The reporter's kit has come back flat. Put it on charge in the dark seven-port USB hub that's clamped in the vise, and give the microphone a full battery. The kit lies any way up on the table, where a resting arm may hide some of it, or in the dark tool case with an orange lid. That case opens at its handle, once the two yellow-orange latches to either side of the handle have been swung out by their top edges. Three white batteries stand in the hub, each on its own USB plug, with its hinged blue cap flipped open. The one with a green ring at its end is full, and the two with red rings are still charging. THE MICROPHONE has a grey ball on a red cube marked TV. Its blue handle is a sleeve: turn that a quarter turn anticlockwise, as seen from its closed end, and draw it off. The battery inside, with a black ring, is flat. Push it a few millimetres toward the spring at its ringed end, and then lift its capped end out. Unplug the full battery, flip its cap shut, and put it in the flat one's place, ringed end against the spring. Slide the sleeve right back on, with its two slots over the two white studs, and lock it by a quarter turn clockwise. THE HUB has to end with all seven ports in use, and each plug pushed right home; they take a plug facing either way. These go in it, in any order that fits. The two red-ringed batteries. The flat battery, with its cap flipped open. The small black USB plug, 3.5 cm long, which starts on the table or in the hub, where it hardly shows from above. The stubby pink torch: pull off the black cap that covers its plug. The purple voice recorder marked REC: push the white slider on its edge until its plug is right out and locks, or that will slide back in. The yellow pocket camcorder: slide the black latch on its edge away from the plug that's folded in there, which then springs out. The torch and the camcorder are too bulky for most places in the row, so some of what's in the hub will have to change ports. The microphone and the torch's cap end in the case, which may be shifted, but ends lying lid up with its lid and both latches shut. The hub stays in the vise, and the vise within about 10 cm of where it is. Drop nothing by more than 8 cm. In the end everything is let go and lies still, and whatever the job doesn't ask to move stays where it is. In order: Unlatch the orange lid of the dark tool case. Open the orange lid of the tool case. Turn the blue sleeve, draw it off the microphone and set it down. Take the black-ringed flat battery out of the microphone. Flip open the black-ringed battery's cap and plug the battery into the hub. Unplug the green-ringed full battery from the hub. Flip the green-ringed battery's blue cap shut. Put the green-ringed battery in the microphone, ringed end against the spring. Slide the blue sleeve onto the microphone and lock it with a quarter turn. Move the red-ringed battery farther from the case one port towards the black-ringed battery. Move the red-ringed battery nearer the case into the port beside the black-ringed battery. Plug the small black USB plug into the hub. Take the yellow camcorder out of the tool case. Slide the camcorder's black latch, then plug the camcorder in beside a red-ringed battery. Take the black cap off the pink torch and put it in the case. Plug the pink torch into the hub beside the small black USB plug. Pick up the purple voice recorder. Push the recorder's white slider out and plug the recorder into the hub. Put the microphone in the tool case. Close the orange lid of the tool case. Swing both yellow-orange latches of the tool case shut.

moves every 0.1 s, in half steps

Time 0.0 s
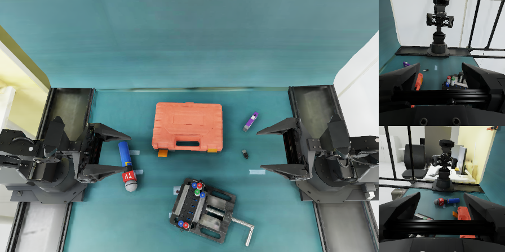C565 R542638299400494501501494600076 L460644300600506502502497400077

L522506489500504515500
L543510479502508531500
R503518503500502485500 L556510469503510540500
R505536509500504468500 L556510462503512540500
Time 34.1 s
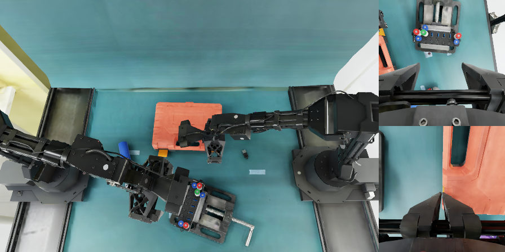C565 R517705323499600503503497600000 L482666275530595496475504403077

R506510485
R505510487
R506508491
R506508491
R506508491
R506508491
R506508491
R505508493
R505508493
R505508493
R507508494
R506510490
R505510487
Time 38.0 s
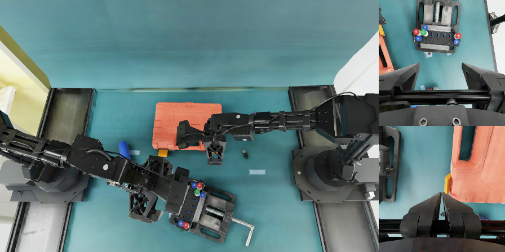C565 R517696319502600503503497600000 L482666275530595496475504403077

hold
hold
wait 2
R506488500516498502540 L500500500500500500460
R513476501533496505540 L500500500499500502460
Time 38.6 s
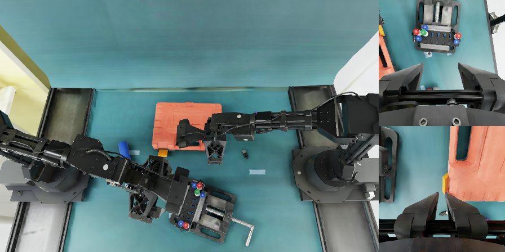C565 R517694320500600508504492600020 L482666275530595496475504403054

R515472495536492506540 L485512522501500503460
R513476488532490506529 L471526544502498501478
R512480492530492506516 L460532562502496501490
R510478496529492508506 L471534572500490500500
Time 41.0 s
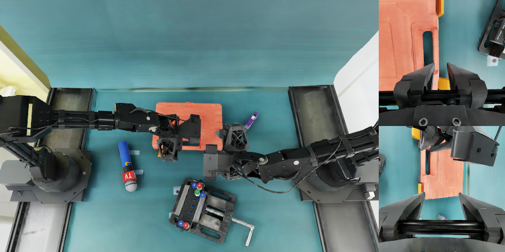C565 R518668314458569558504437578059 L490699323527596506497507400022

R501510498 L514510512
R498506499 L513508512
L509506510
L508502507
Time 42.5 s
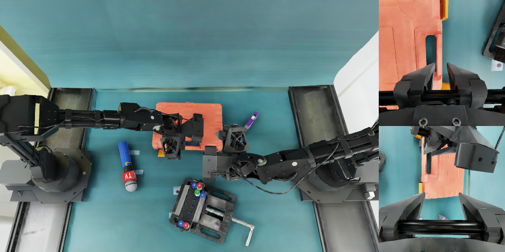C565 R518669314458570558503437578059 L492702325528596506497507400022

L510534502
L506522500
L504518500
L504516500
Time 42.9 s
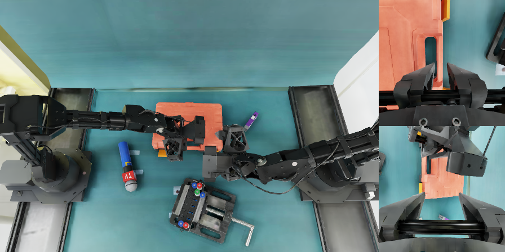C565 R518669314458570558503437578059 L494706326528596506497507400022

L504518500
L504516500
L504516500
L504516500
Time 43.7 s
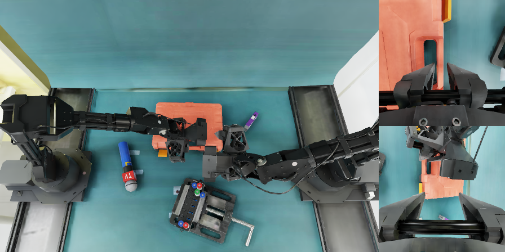C565 R518669314458570558503437578059 L495711326528596506497507400022

hold
hold
L500500500500502500486
L500500500500502500486
L499502497499500502493
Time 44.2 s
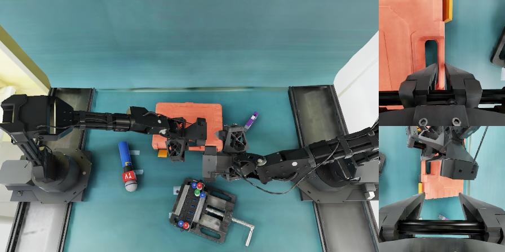C565 R517669314458570558503437578059 L495711326528596506496507400013

hold
hold
hold
L498502488500500500504
L499502480
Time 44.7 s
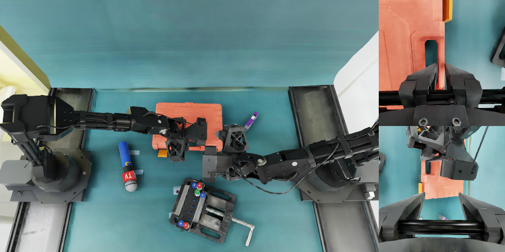C565 R517669314458570558503437578059 L495711326528596506497507400013

L499502465
L499502454500504500500
L497500454
L494502450499506502500
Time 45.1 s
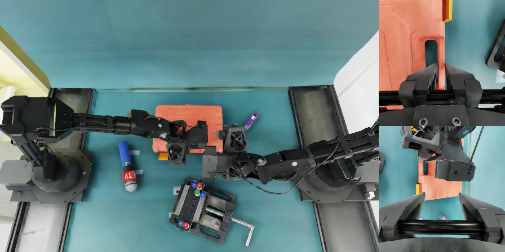C565 R517669314458570558503437578059 L496711323528596507498507400013

L492502451
L492500456
L491502458
L493500465
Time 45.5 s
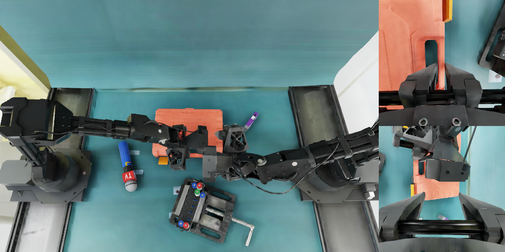C565 R517669314458570558503437578059 L496711319528596506498507400013

L493500465
L491502464
L492500467
L493500474
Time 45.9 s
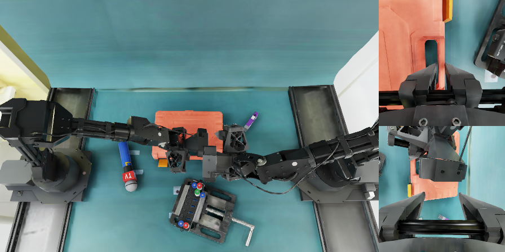C565 R517669314458570558503437578059 L496711317528596506498507400013

L494500478
L492500482
L492500482
L492500482
L494500483
L494500483
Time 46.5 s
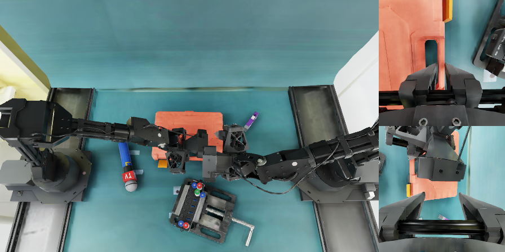C565 R517669314458570558503437578059 L495711316528596506497507400013

L493502484
L496500488
L498500495
hold
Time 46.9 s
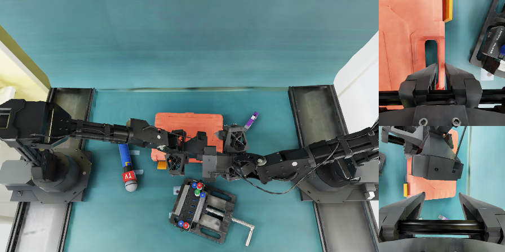C565 R517669314458570558503437578059 L495711315528596506496507400013

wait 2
L500488500494500500500
L500480500489500500500
L501466507481498499500
L508448518475496497500
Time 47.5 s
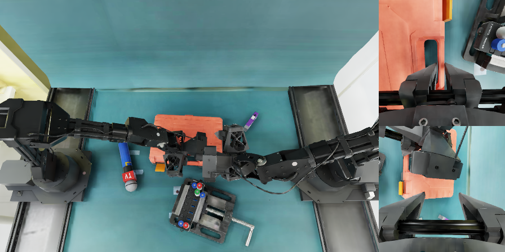C565 R517669314458570558503437578059 L493709312525597497493499400012

L513432527469494496500
L511426532464494498500
L512418539458494496500
L511416543456492497500
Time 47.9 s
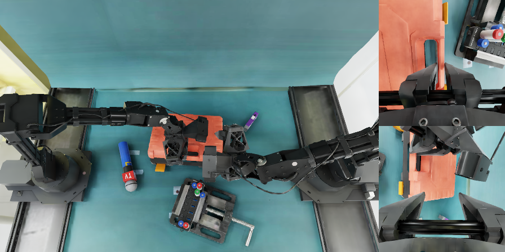C565 R517669314458570558503437578059 L493698314524594476493477403012

L511412552454492497500
L511416558453494498500
L511442548469494496500
L511468537486494497500
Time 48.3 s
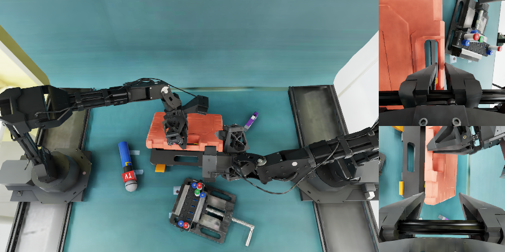C565 R517669314458570558503437578059 L494687318523586455496455411013

L509486525497496497500
L510490523500496496500
L511490522500496496500
L511490522500496496500
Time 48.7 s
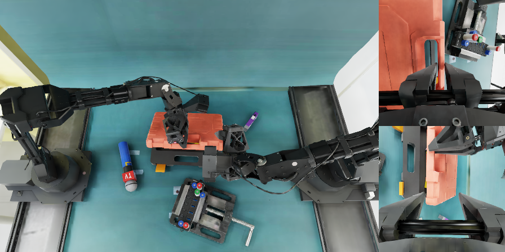C565 R517669314458570558503437578059 L494687319523586454496454411013

L510490519500496496500
L504494517
L502496512
L501500509
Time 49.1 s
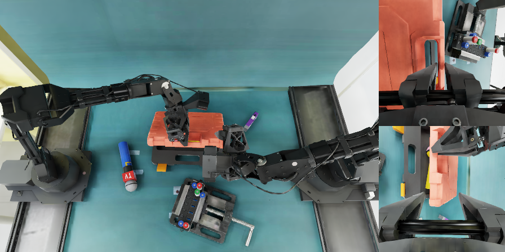C565 R517669314458570558503437578059 L495686320525585454496453412013

L499500508
L500500506
L499502504
L499502504
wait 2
R493518512
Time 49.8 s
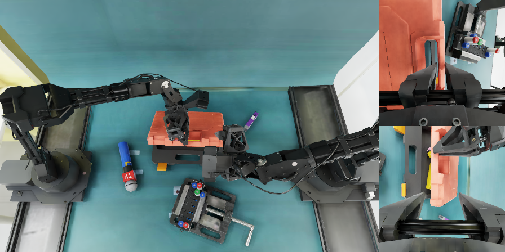C565 R517669314458570558503437578059 L495686321525585454496454411013

R484532524
R481546536
R484554541503504499500
R484556541
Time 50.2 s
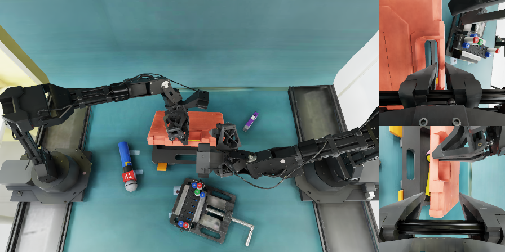C565 R513675318457569558504437578059 L495686321525585454496454411013

R487550538
R494538530
R497532525499504497500
R498530521
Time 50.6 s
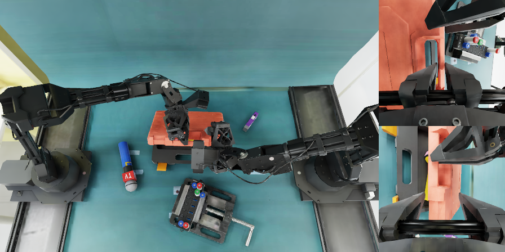C565 R510681322458569558504437578059 L495686321525585454496454411013

R496528520
R497524518
R500520517
R501514513
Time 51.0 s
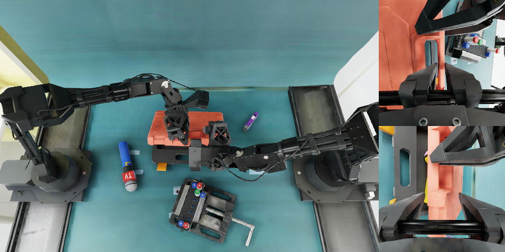C565 R509684324458569558504437578059 L495686321525585454496454411013

R503502519
R504494523
R505496519
R504496512
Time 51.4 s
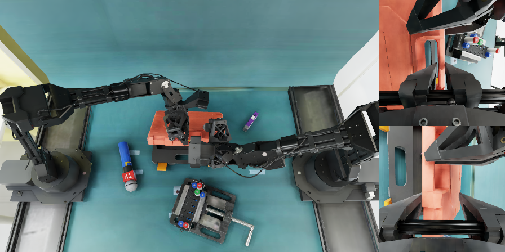C565 R509684327459570559504437578059 L495686321525585454496454411013

R500494504
R502494505
R503494503
R500494504
R502494505
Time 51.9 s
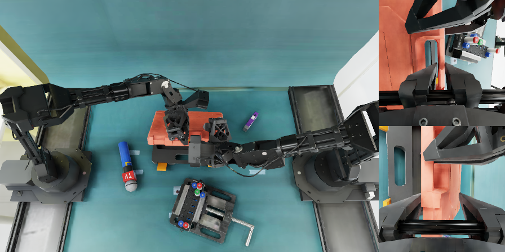C565 R510684327459570559504437578059 L495686321525585454496454411013

R499494502
R502496501
hold
hold
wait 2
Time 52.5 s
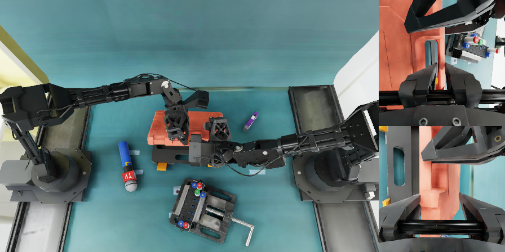C565 R510684327459570559505437578059 L495686321525585454496454411013

L500500500500500500514
L500500500500500500509
L501498498500500500505
L502498490
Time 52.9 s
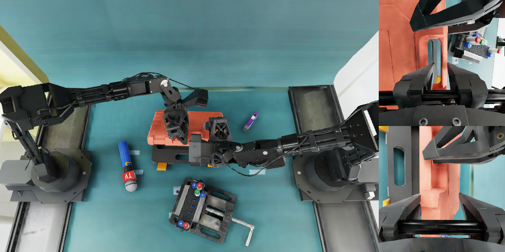C565 R510684327459570559505437578059 L495686322526586455497454411023

L503498488
L502500490
L493472506
L485448522
L488448523
L480438518500498496500
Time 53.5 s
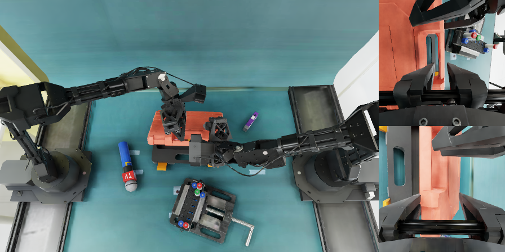C565 R510684327459570559505437578059 L492681324524585454496454412022

L471428501
L468426494
L460440475
L451454461
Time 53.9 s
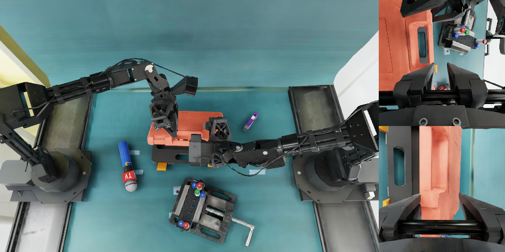C565 R510684327459570559505437578059 L486670322526585454495454411022

L447460450
L464474462
R502488512498500499500 L463482459
R502474522494500500500 L452486453
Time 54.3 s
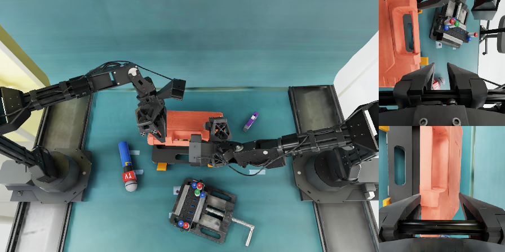C565 R510683327459571558503438578059 L478665315526585455495454411022

R500462532491502501500 L443482444
R497464529494504504500 L463488459
R495456539491504505500 L483498478
R495448550488502504500 L498506495
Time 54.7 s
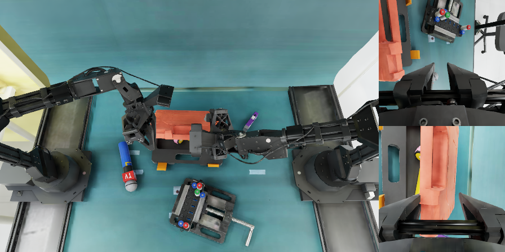C565 R511679332460574554502441581059 L472662309527585455495454411022

R496440563484504507500 L501506498
R497440572484504507500 L501506498
R496448574484504507500 L501506498
R495452576484504507500 L503504499
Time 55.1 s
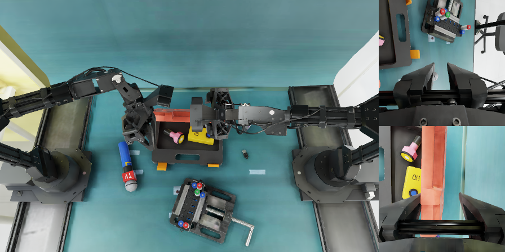C565 R511671344460578548502449586059 L472662309527585455495454411022

R495456578484504507500 L501504498
R496462578484504507500 L503504499
R496474580485502505500 L503504499
R494486579483502504500
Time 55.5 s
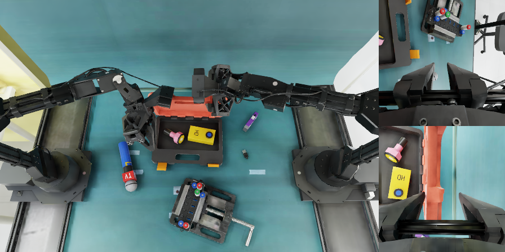C565 R512664358459581542504455589059 L472662309526585454496454411022

R494496579483502504500
R494500579484502502500
R494500552488502502500
R493504545490502503500
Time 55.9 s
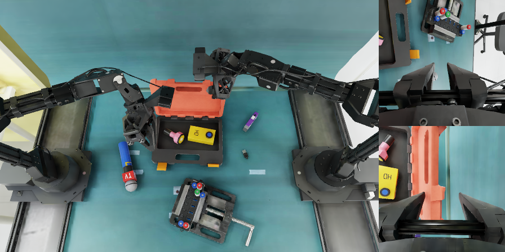C565 R513664369460584536505462592059 L472663309526585454496454411022

R489506543490500504500
R491510544490500503500
R495506535492502503500
R493506527495502502500
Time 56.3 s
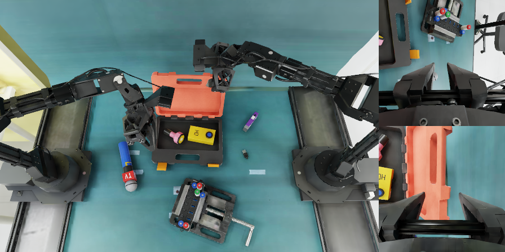C565 R513666375459585533506466594059 L472663309526585454496454411022

R490504524495500502500
R491506522495498502500
R495506524494500504500
R493504523494500504500
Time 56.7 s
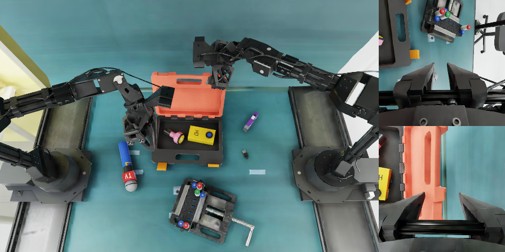C565 R513667378459586530505469595059 L472663309526585454496454411022

R491504522495500502500
R492504520
R495504522497502503500
R498502521
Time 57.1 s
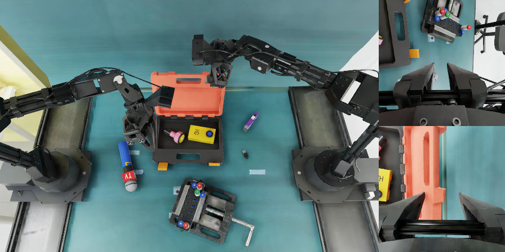C565 R512667380459587528505471596059 L472663309526585454496454411022

R498500516
R498502514
R500500517
R501500513
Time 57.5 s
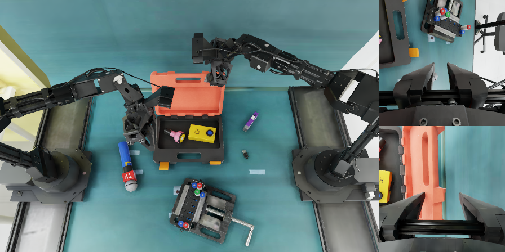C565 R512667381458586528505472596059 L472663309526585454496454411022

R501502509
R501498507
R500500504
hold
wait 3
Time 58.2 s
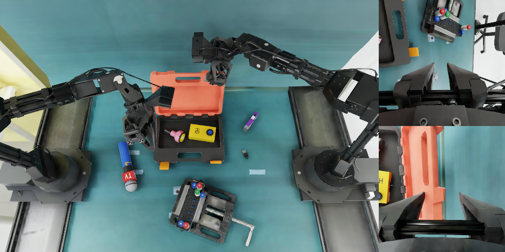C565 R512668382458586528506472596059 L472663309526585454496454411022

L493516491500492515539
L488532482499482530539
L483542474500480537525
L479546472502480538506
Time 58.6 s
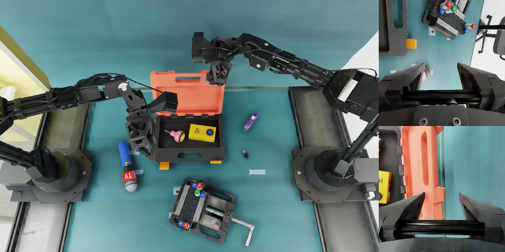C565 R512668382458586528506472596059 L470667306517588456513454412060

L474548472504478538500
L472550474506478539500
L471546475508478538500
L471546475511478537500
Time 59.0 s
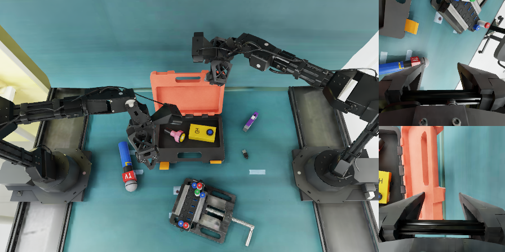C565 R512668382458586528506472596059 L467674301503592461537462415060

L470544477514476536500
L471544480516476535500
L471542482519476533500
L468540483521476534500
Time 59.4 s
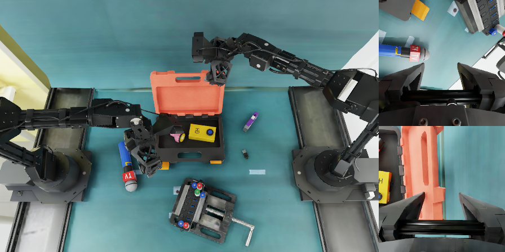C565 R512668382458586528506472596059 L463681298490594469557479421060

L467538485522476531500
L467538487525476529500
L468536489526474528500
L468536494528474526500
